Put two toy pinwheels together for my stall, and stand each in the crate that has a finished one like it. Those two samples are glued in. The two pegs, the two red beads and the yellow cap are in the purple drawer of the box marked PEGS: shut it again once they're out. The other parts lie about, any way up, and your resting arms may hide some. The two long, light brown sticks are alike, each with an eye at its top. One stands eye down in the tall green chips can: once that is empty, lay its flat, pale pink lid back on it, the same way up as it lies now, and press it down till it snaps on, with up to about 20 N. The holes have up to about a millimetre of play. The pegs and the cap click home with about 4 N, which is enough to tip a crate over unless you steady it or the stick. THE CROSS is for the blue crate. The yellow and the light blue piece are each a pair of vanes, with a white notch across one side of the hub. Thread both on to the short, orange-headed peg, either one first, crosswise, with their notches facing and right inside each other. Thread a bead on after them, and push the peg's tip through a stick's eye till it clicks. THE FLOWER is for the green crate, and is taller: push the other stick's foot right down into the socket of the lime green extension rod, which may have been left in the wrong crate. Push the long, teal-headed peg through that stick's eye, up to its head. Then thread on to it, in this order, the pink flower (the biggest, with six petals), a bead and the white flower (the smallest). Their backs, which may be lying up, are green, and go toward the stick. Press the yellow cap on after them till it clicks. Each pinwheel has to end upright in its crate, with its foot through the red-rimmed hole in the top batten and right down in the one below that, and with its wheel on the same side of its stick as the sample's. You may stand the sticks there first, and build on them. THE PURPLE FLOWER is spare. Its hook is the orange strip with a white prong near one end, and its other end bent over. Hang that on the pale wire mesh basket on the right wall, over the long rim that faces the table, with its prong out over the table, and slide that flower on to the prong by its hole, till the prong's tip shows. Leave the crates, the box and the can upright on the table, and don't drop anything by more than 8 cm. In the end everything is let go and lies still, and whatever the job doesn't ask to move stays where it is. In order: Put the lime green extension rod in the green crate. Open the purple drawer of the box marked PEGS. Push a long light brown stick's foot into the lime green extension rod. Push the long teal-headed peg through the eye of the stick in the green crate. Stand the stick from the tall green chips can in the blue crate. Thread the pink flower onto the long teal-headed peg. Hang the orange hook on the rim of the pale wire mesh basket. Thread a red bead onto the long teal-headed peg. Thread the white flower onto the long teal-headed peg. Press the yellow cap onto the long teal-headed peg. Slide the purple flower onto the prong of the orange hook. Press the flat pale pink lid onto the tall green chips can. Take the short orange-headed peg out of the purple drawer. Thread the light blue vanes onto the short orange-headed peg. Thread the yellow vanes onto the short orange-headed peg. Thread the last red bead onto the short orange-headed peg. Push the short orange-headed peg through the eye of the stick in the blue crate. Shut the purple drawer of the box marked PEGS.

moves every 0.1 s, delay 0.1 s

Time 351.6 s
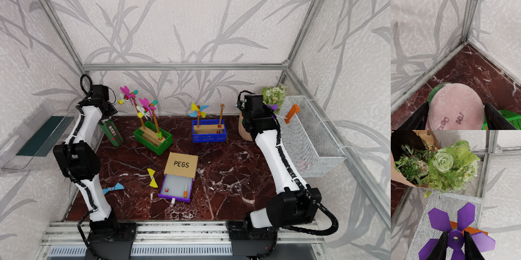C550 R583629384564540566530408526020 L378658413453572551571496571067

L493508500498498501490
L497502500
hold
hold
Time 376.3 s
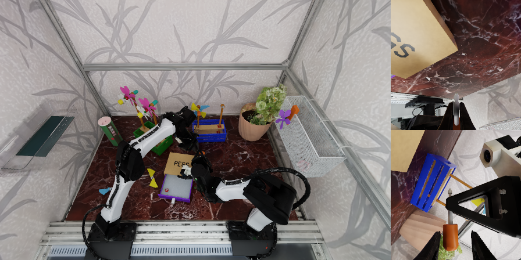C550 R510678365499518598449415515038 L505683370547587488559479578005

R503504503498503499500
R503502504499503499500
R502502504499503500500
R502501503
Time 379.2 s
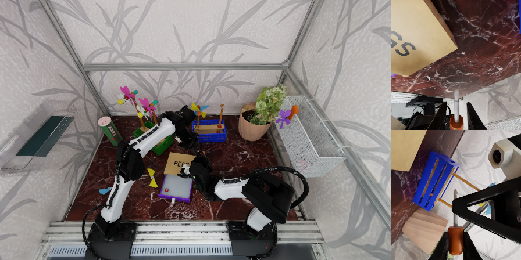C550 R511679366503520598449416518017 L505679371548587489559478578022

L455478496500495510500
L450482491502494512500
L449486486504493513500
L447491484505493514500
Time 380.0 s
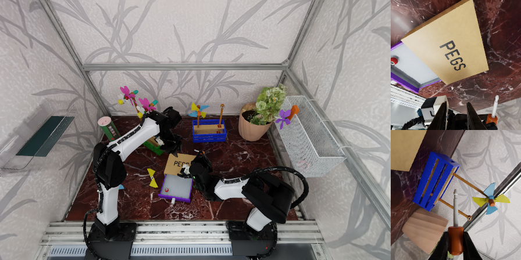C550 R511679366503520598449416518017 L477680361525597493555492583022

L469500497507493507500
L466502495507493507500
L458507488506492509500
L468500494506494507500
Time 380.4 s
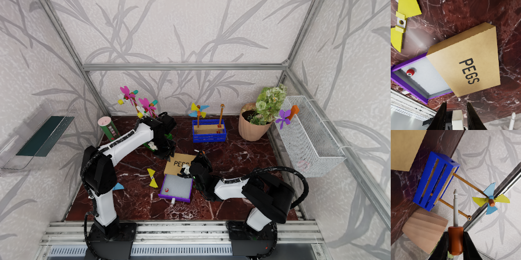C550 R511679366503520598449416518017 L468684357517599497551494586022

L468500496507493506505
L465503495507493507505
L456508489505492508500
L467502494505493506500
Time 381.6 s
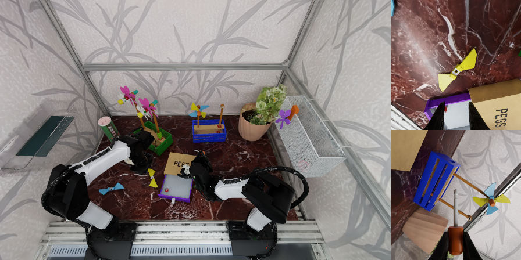C550 R511679366503520598449416518017 L437693346501600506534494594026

L467502496505493504505
L464503496505493503505
L455507491504490504500
L466503494504493503500
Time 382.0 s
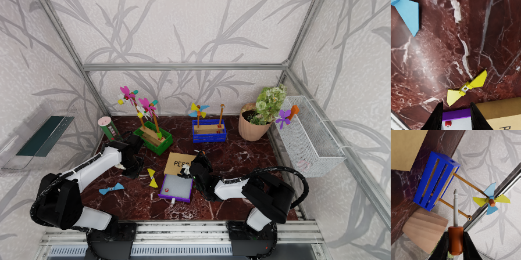C550 R511679366503520598449416518017 L426696343498600509525492597031

L467501497505493502500
L464500497505492501500
L455501495505489501500
L468500495504493501500
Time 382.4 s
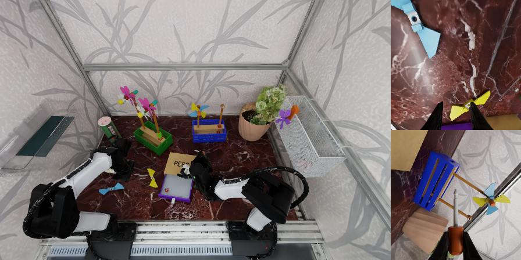C550 R511679366503520598449416518017 L415697342496599512513489599031

L470502494505493501500
L468504492505492500500
L462505490505489500500
L470502493505492500500
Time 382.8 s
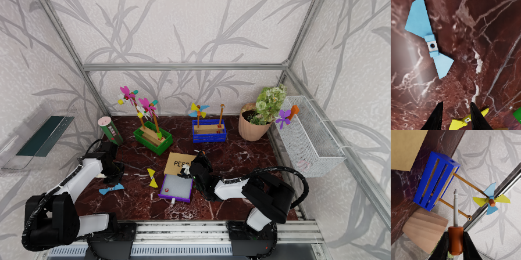C550 R511679366503520598449416518017 L404699338494599514501486599031

L480505495505496500500
L485508497505498500500
L486510496504497500500
L487508498504497501500
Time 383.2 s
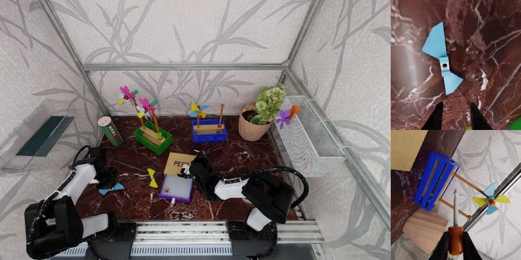C550 R511679366503520598449416518017 L398703336494599515494484599031

L489505500504498501500
L490503500504499501500
L491503500504499501500
L492503499503498501500
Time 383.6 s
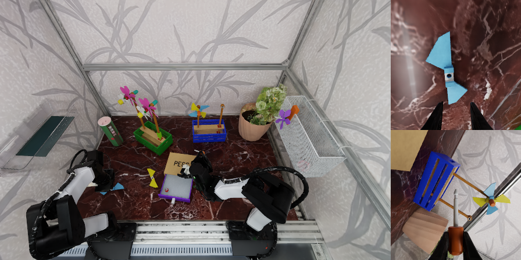C550 R511679366503520598449416518017 L395705335493598517492482598031

L492503499503498501500
L492502500503498501500
L494500501
L496498502
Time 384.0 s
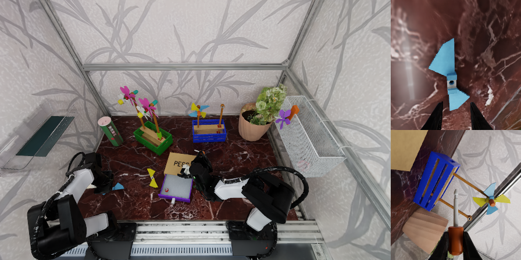C550 R511679366503520598449416518017 L393707334493598518489482598031

L497498502
L497498501
L497498500
L498498500
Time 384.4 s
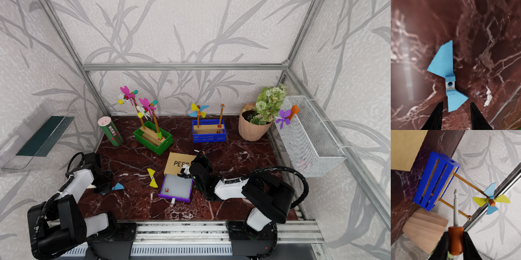C550 R511679366503520598449416518017 L393707335492598519489480597031

hold
hold
hold
hold
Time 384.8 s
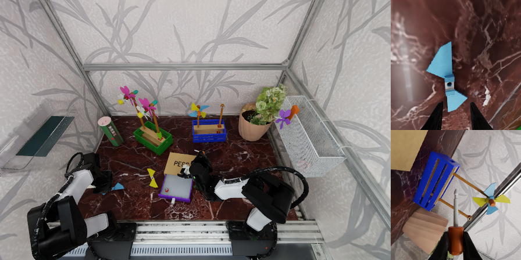C550 R511679366503520598449416518017 L393706335492598520490479597031

L501507499495501498500
L502513498491501497500
L503517498489501496500
L502512501492501497500
L500506505495501498500
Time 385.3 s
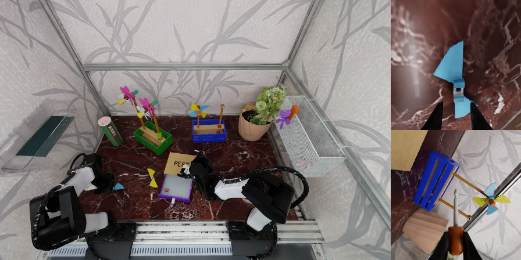C550 R511679366503520598449416518017 L394712332496600509490491599031

L499504507496500499500
L499504507496500499500
L500505505495500499500
L500506504494500498500
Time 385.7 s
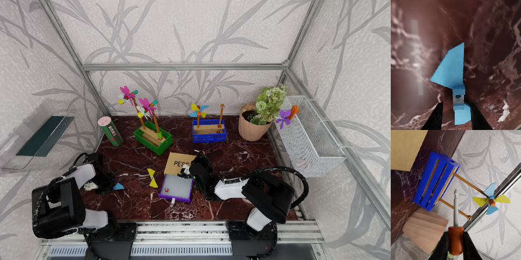C550 R511679366503520598449416518017 L393714333497600505490495599031

L500506504494500498500
L500503504496499499500
L501500503
L501498503
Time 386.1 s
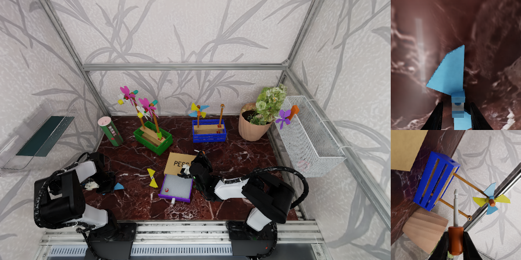C550 R511679366503520598449416518017 L393716333499600501490499599031

L501498503
L500498503
L500498503
hold
hold
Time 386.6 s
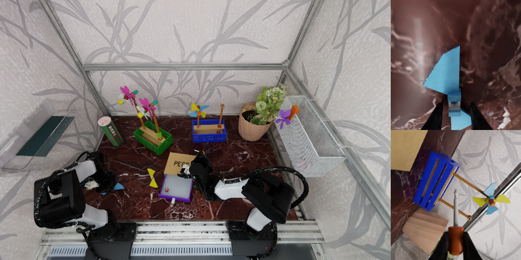C550 R511679366503520598449416518017 L393715335498600502488498599031

L501501497
L501501497
hold
hold
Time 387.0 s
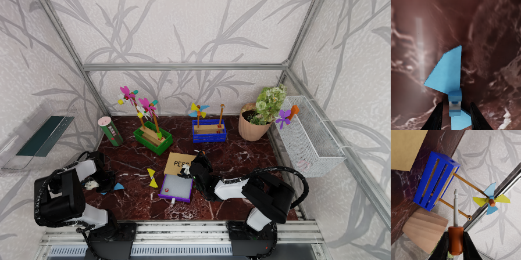C550 R511679366503520598449416518017 L393715334499600501488499599031

hold
hold
R500500507496495505490 L500500500500501501469
R499499513491491510490 L500500500500501501469
R498500515486487513490 L500486500500501500486
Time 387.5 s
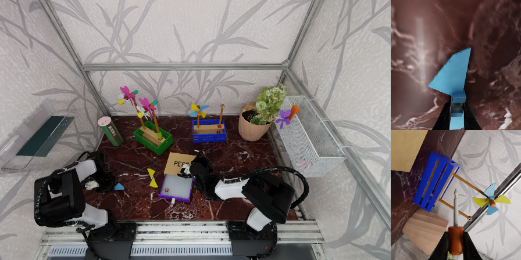C550 R512679367501522598451415520017 L393715334499600500489500599014

R493500513484483515490 L500472500500500500487
R487502508482482515490 L509463507505503499487
R485506504481482514490 L519461514510506498490
R485506500483484512490 L523471511510507497490
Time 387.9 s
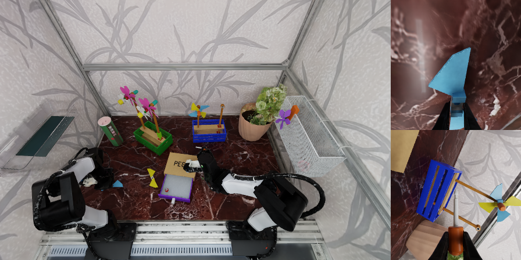C550 R514679372487534593461412527017 L394706337497600505492495600014

R487507496482485512490 L531481512511509494490
R488506495481485512490 L535486516514510492490
R489503495484487511490 L531489516513508493490
R489502493483487512490 L534491517515509492490
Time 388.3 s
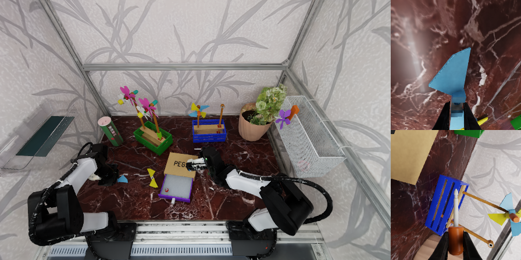C550 R513682373475546585466413537017 L404701340503599514503486599014

R489503490482486512490 L538492517516510491490
R491501491484488510490 L533494515515509492490
R490500489483488511490 L536491516516510490490
R489500486481488512490 L538490516517511489490
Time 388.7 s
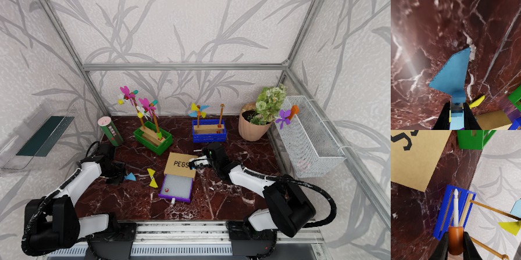C550 R513684372464555575470417546017 L414699343511596524512474596014

R491499487484489511490 L533491514515509491490
R491499485482489511490 L538489513516511489490
R491500482480488512490 L541487514517512488490
R491498485483490511490 L534488512515510489490
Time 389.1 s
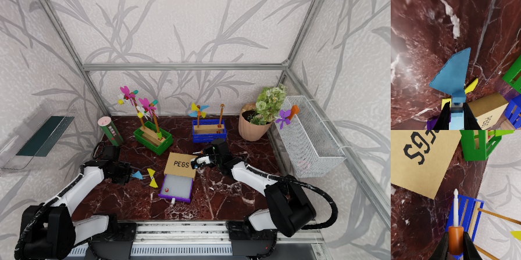C550 R512686370454562564474422556017 L424698345522592533520463591014

R491499483481489511490 L537486511516511488490
R491502480479488512490 L541484512517513487490
R492502483481490510490 L535485510515511489490
R491503481479489511490 L539482510516513487490
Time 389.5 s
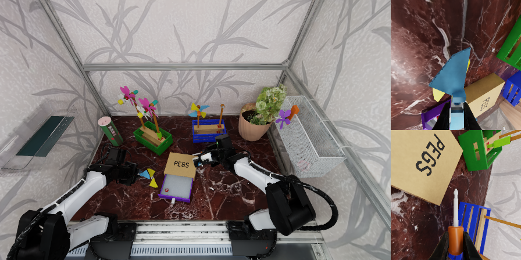C550 R512685368445565552477428565017 L435696345534586538528452583014

R490504479477488513490 L541479510517514486490
R492502482480490511490 L534482509515512488490
R492500481479490512490 L538479508516514487490
R491498479478489514490 L541476509517515486490
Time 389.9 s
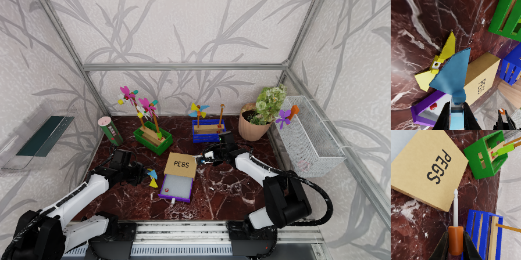C550 R511687365437567539478436574017 L445693346546579541532442575014

R492497482481490512490 L534478508515512488490
R492497482480490514490 L538475508517514487490
R492496481478489516490 L541474508518515486490
R493495484482490513490 L533478507515513488490
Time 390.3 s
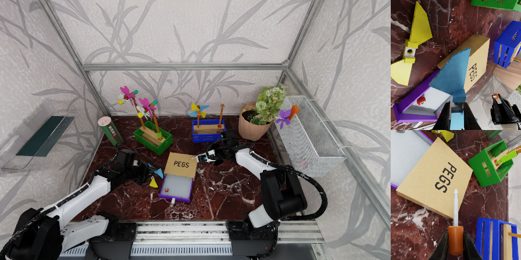C550 R511687364428565525480446582017 L454689346557570543536432564014

R493495485480490515490 L537476508517515487490
R492493484479489517490 L539473510519516486490
R493493488476489521490 L546471512522518485490
R494494490475490523490 L550469513525520485490
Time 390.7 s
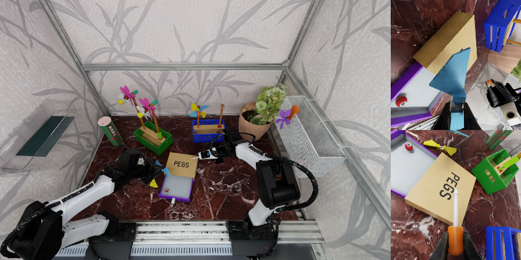C550 R510688364420559511480457588017 L465686347569560541537423552014

R494492487481492519490 L550467514527520484490
R494489485486493514490 L548465513527519485490
R494486485491495510490 L539465511525516486490
R494487489493496508490 L535465510523513487490
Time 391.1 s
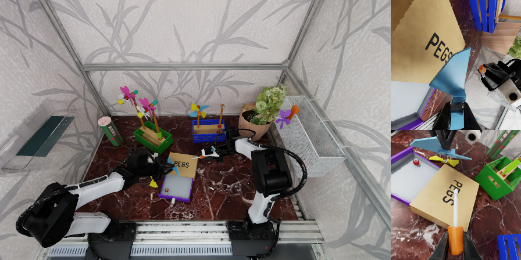C550 R510689363414551502480464591017 L477686349579550536537415536014

R495490490493497507490 L531465511521510488490
R496491491493497506490 L529467510519509489490
R497492492494498506490 L525470508517508490490
R498495493495498504490 L521472508515507490490
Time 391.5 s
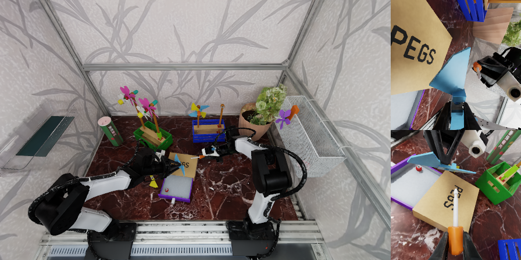C550 R509687362412548499480466592017 L484684350584543534535410526014

R499498495496499502490 L519473506514506491490
R500500497 L518474506513506491490
L518474505513506492490
L517475505513505492490
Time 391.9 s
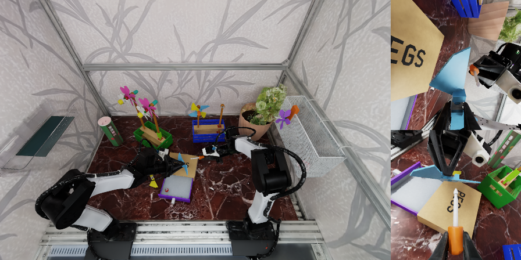C550 R508686361411546496480469593017 L487683351586539534533408522014

L515476504513505492490
L512477504512504493490
L508477505511503493490
L507477505510503494490
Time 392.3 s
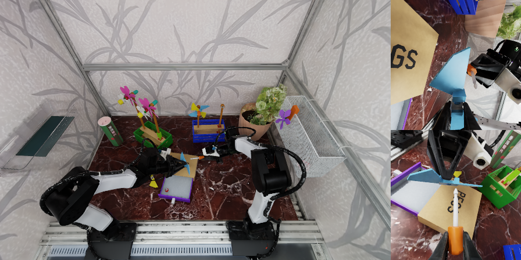C550 R508686361411546496480469593017 L489683351587537533533407519014

L507477504510503494490
L507478504510503494490
L506481503509503494490
L504485502507502495490
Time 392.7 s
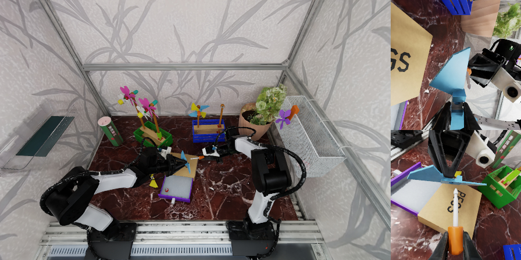C550 R508686361411546496480469593017 L490680352588533534530406514014

L503490501504502497490
L501495500
hold
hold
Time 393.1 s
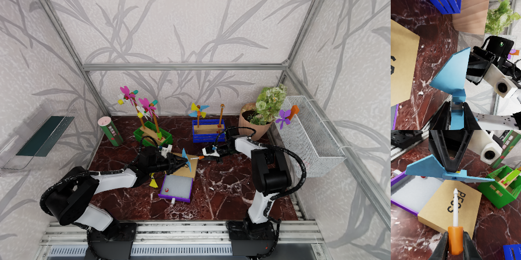C550 R508686361411546496480469593017 L491677352590529533528404510014

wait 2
L501501501500500499490
L504500503501501497490
L506502503
L508503503499502498490
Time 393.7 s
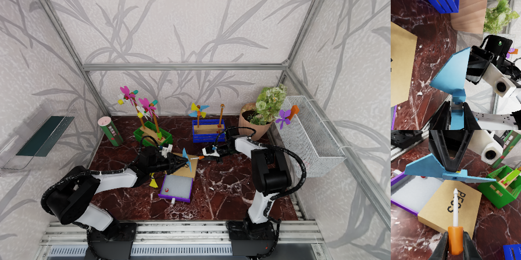C550 R508686361411546496480469593017 L492678352590528533526404509014

L508501503
L506498503
L504498501
L502500499
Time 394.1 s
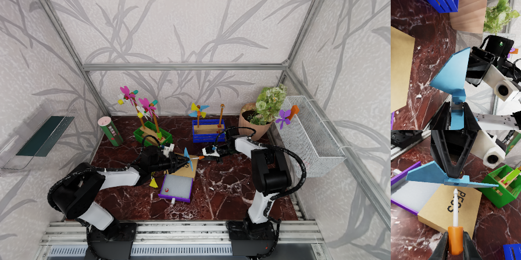C550 R508687361411546496480469593017 L494678353591527532526404508014

L502501499
hold
hold
hold
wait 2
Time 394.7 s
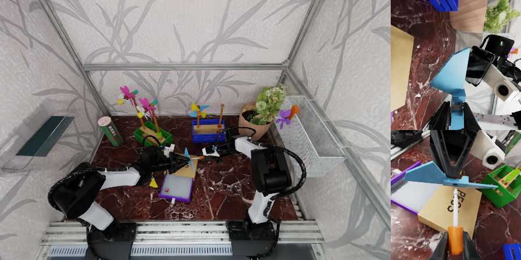C550 R508687361411546496480469593017 L494678353591527531525404509014

hold
hold
L501501501
L503501501
L505502502500501501490
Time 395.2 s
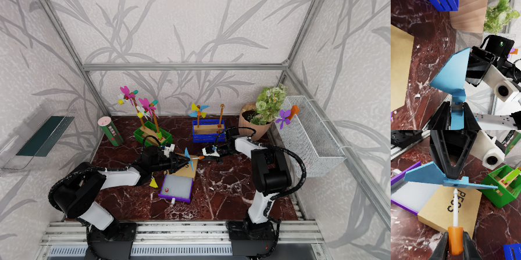C550 R508687361411546496480469593017 L494678353591527531525404509014

L505502502
L504502502
L504503501
L506504501
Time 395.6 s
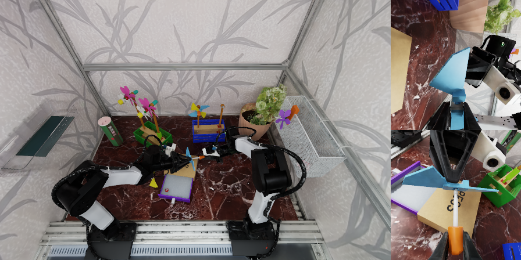C550 R509687361411546496480469593017 L496678354591527531525404510014

L508503502
L509503502
L508502501
L507502501
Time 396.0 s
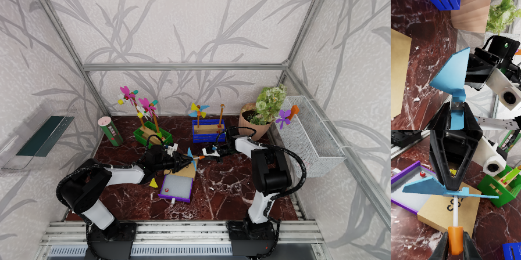C550 R509687361411546496480469593017 L498680355591528530526404510014

L507502502
L509502502500500499490
L508502502
L507502501
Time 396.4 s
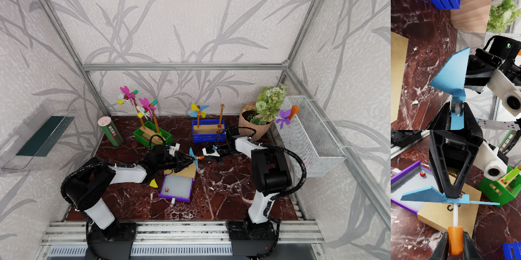C550 R509687361411546496480469593017 L501680356591527530526404510014

L507502501
L508502502
L508502502
L505501501
